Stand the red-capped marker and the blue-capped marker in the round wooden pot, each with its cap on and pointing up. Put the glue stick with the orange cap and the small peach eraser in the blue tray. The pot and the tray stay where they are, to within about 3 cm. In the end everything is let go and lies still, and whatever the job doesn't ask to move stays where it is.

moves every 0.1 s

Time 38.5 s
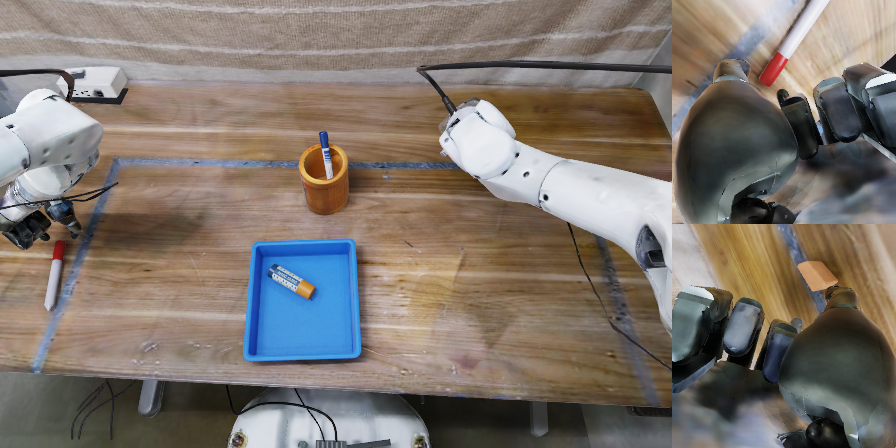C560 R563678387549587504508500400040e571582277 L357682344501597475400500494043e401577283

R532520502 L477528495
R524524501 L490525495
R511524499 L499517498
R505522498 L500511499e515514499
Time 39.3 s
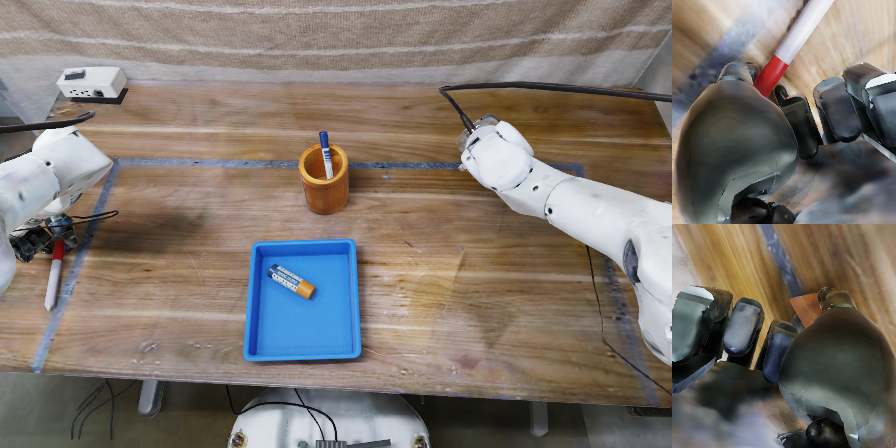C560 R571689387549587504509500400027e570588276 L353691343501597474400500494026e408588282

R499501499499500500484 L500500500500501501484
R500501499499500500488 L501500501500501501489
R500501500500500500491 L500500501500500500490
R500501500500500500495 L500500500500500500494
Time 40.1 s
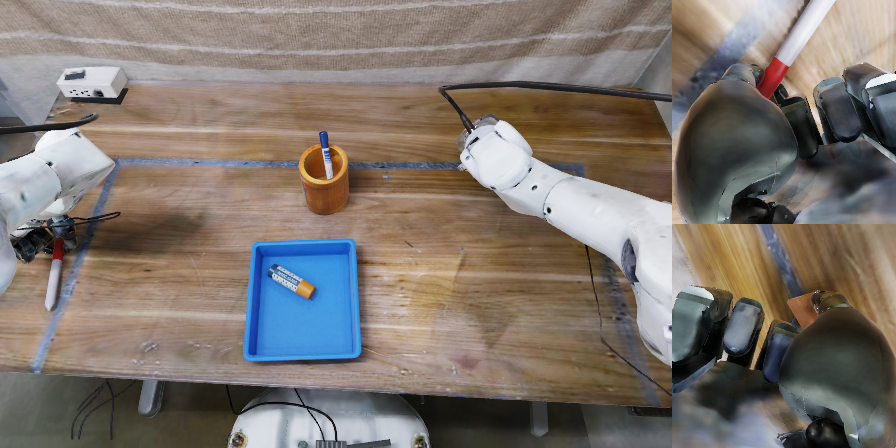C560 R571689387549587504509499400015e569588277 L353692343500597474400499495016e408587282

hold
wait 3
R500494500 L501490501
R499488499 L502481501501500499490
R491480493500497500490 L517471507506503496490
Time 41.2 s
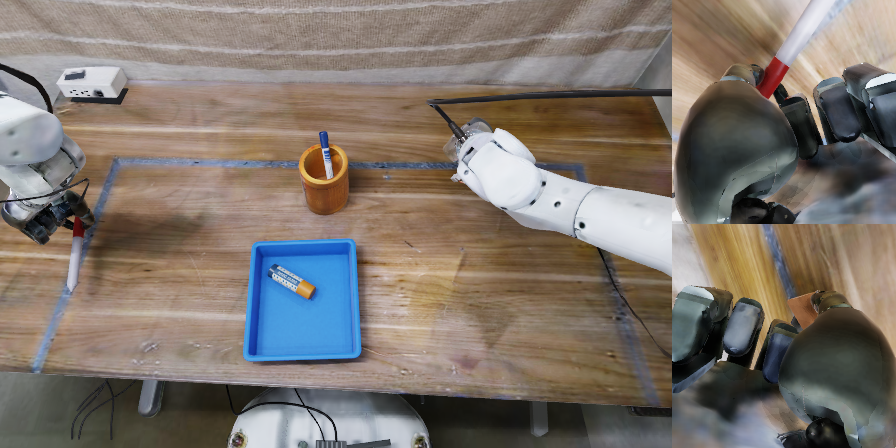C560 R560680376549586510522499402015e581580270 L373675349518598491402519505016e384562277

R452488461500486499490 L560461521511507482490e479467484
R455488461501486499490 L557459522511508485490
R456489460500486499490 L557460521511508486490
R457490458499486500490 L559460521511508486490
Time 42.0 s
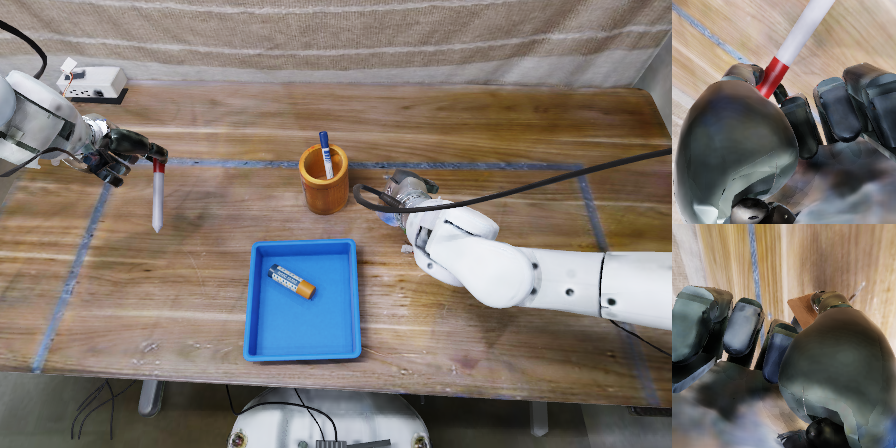C560 R527673347544585528556498417015e590575261 L417647364553584509419548534016e374549268

R460493459500485500490 L560463520514508488490e494506496
R460494459500486500490 L561465518515509488490e495511497
R460495458499486500490 L562468517516509487490
R459496458499485501490 L562473515518508487490
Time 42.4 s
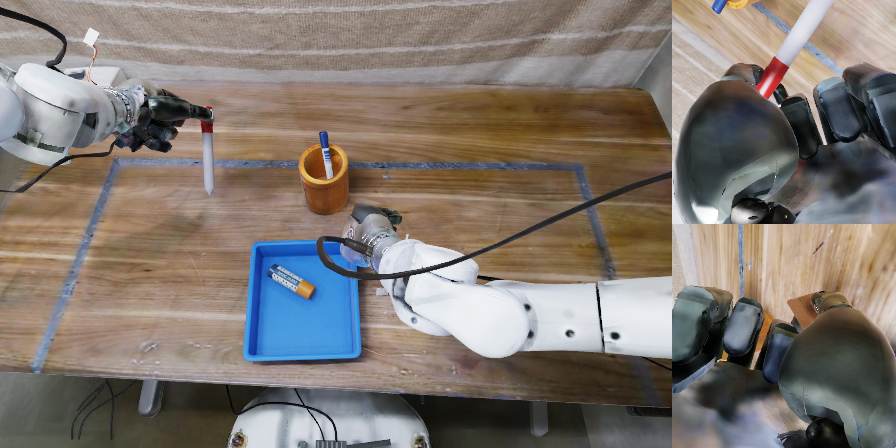C560 R509671328537585537573498432015e590575261 L444630374570568521434550556016e373552267

R459497459500485501490e499507501 L563476514521508488490
R460500458500486501490e497511503 L566484511527508488490
R459502457499486502490 L569492509532507488490
R463503462499487502490 L561511500532506491490e521565514
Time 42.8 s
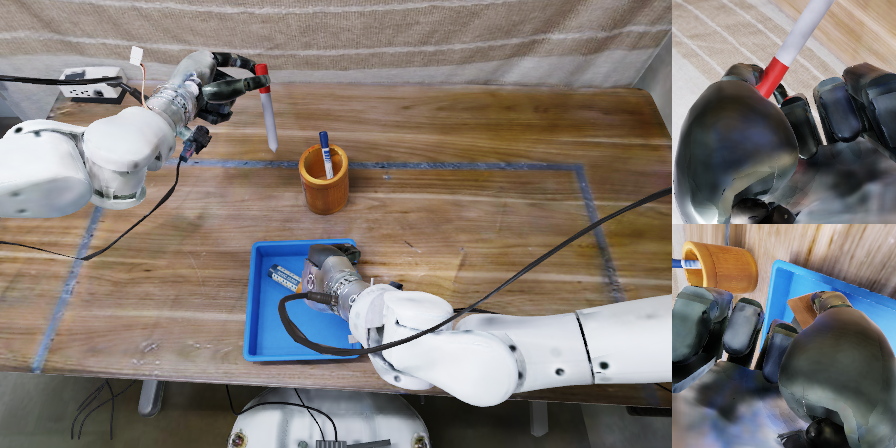C560 R493671313527586543585499448015e589578262 L469618381582542538448528581016e376565270

R468505466499488502490 L551525496532505494490e532575514
R478504476499492501490 L530531495522502496490
R486503484500495501490 L519530495512501497490
R494501495 L508515498506500499490
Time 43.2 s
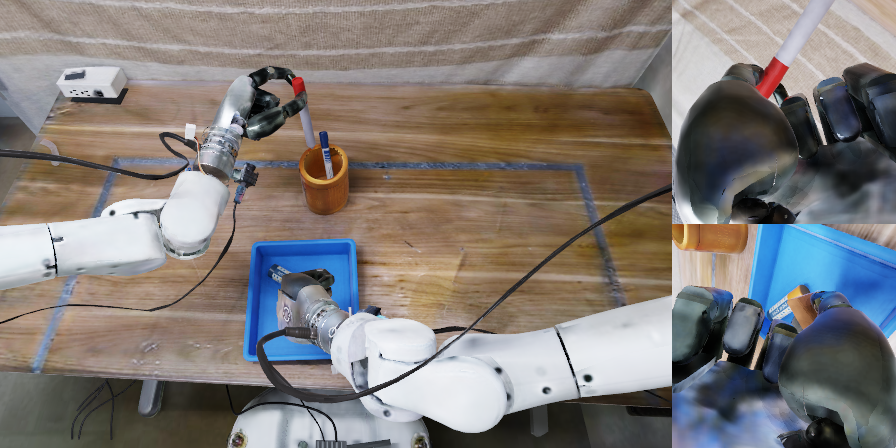C560 R485672304521587545590500457015e586580264 L479624380585525545452506587016e385584274

R498501498 L503507499
L502502499
hold
hold
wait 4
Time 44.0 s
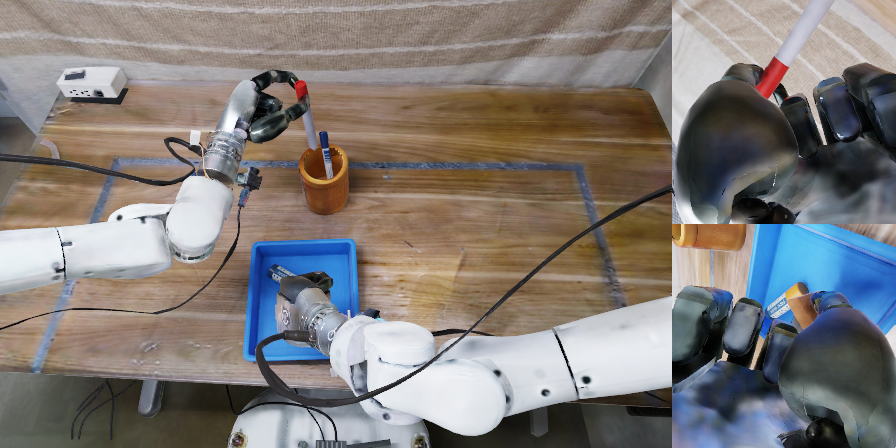C560 R484672303521587545590500457015e586581265 L480626380585524546452505587016e386586274

hold
R500505501 L500510499
R500511500 L500519498499500501490
R501522498 L501532496
R501530497 L502539495e508528492
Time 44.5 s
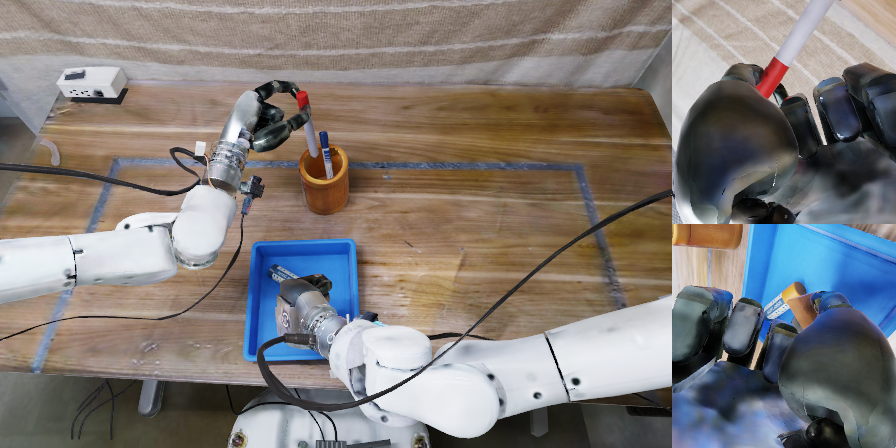C560 R484676304520586546590501457015e585583265 L480631379585525546452504587016e388589274

R502530497 L503546493e511535490
R502525498498500499490 L502548493
R501518499 L503544494
R501513500 L504540494
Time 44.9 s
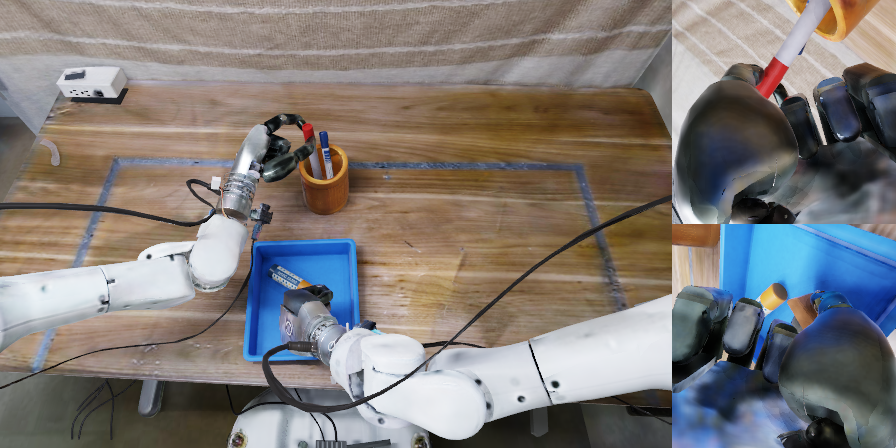C560 R484686303521587544591500457015e583588266 L481649377585525546452505587016e394602270

R501507499500500500527 L503530495e511524489
R501504499500500500527 L502523496e507520489
R501502499500500500519 L499512500498499500522
L499505500499499500522
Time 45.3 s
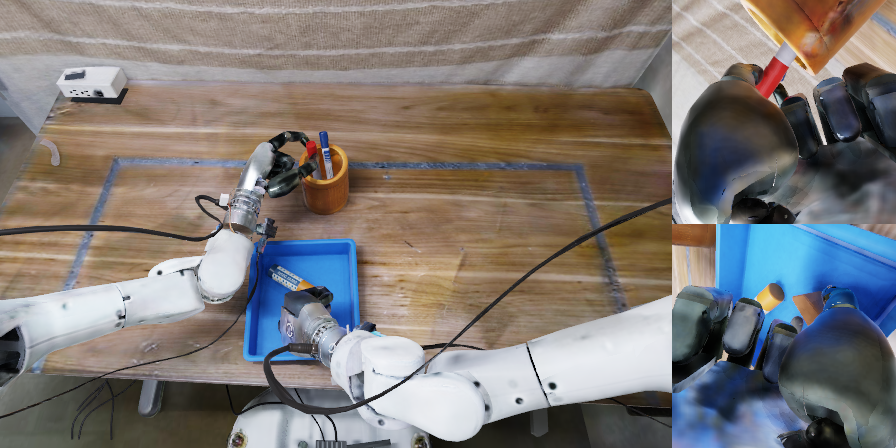C560 R484687303521587545591500458036e583589266 L482657375585526546452505587017e397608267

R501492499 L500499501500500500515
R501483499 L500498500
R503465500500501500500 L492492495e485501491
R505453500500502500500 L484486490e473497487
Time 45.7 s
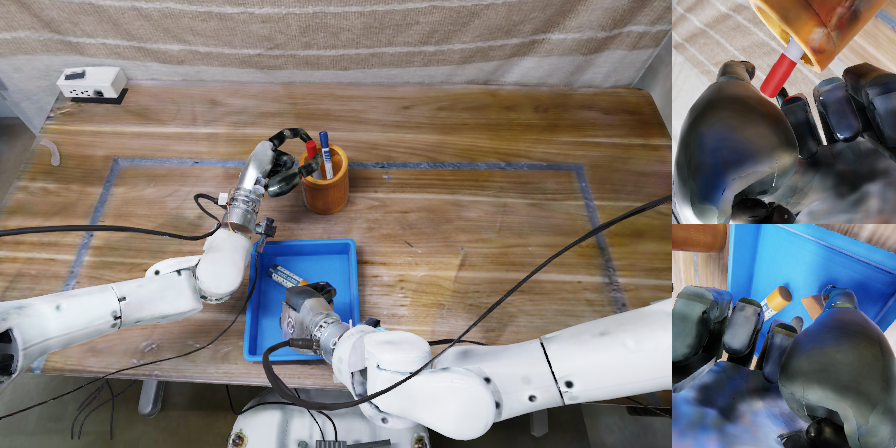C560 R486679303523587543590499456036e586584264 L481655374585526545452505588033e393607266

R519448497501508500500e524481478 L464478486499500499500
R533450493501513500500e530486466 L452473482500502500500
R539457489500516501500 L438475485500505500500
R537458489501516501500 L431481488500507500500e453477469
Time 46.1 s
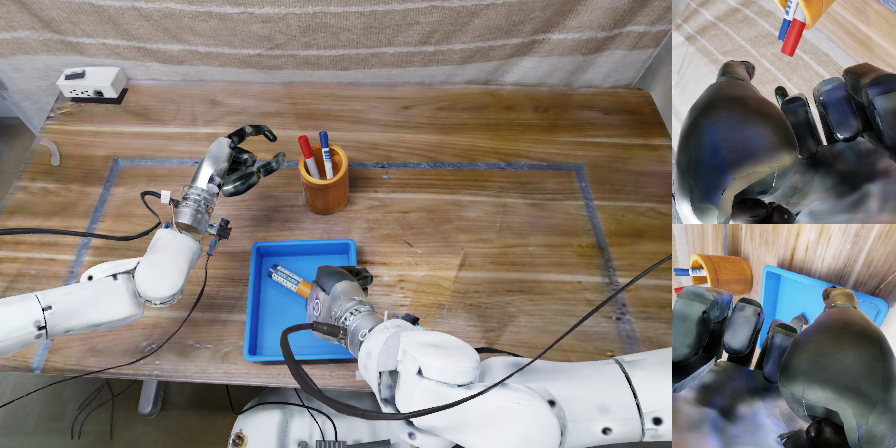C560 R500660301531587539579499439036e596578252 L464646368589525539458506591033e377600259

R527469491500512501500 L440488493500505501500e467485473
R515480493500507502500 L455491495501502501500
R506491496500503501500 L479495497
R502497498 L491499499
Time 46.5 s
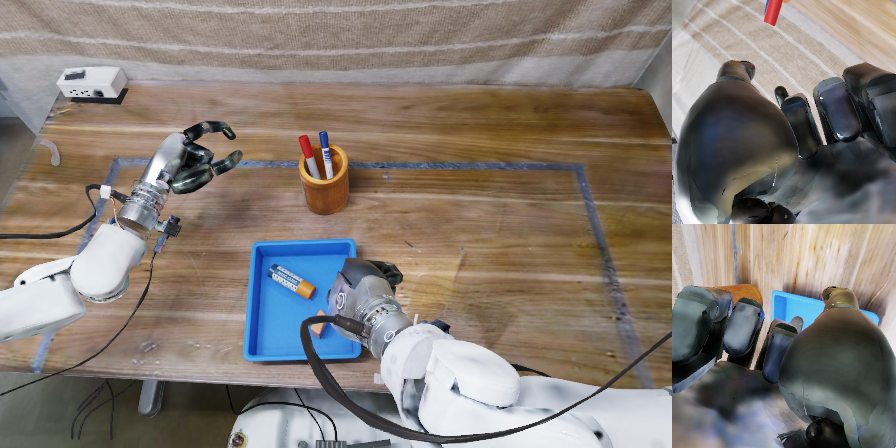C560 R506653299534587536573500432036e600576244 L450642366590526536461505592033e369596252

hold
hold
hold
hold
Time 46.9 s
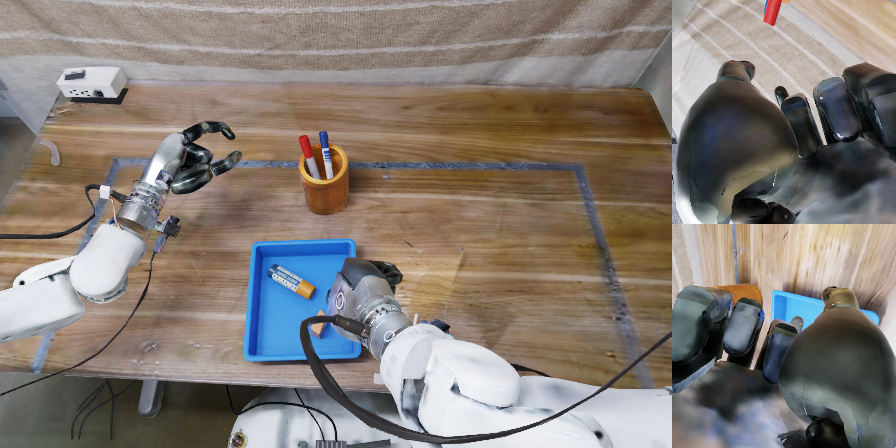C560 R506653299534587536573500432036e600576244 L450643366590526536461505592033e369596252

hold
hold
hold
hold
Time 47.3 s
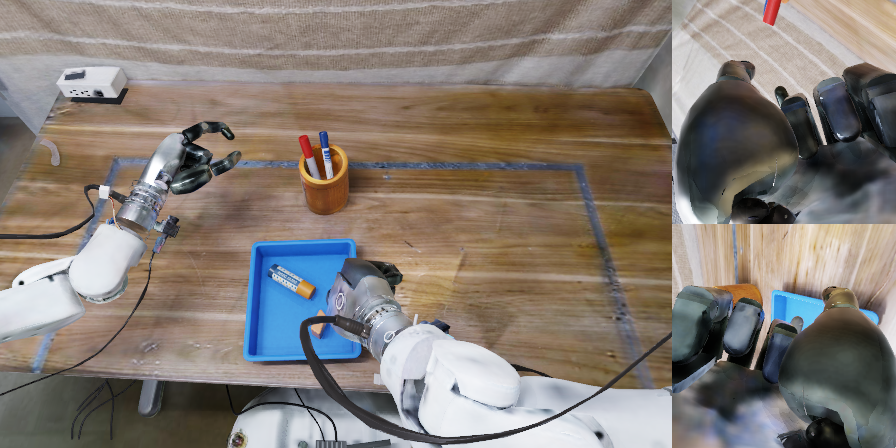C560 R506653299534587536573500432036e600575244 L449643366590526536461505592033e369596252

hold
hold
hold
hold
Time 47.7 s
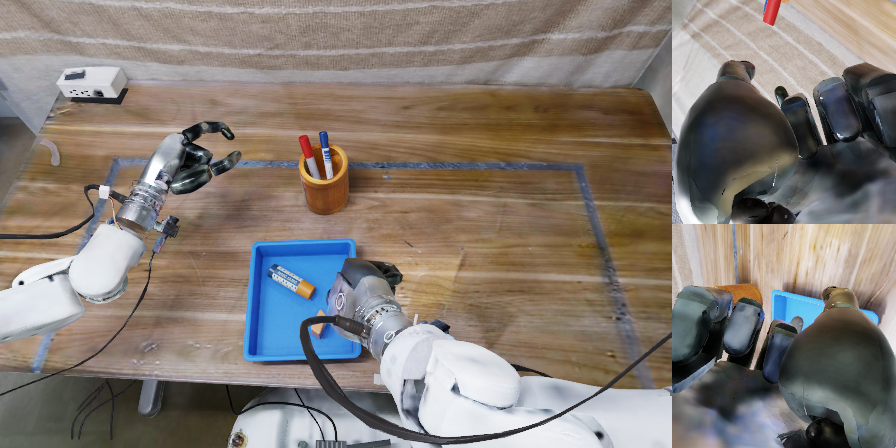C560 R506653299534587536573500432036e600575244 L449643366590526536461505592033e369596252

done
